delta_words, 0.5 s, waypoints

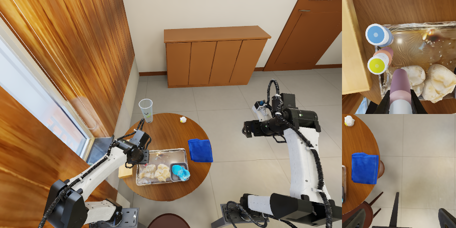R 365 560 384, -4 89 46, 100 1 6, 94. L -174 751 338, 4 97 25, 100 -5 1, 23. Camera 871, -2 75 66, 100 3 0

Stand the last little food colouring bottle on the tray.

R right 0 open 1 L left 18 down 23 ccw 3 tipleft 2 close 5
